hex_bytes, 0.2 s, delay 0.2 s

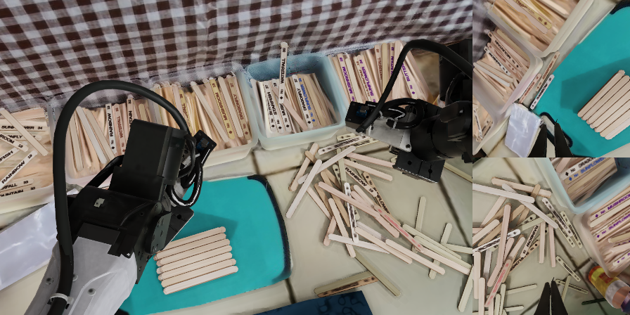R 249 625 316, -14 93 34, 33 -28 90, 0. L -115 613 230, -10 89 45, 76 36 -55, 6. Camera 758, 1 90 43, 100 -1 0

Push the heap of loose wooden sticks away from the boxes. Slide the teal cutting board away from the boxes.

7F582B8DC8247EA6B6FFF8EE8539147F080994BFFF
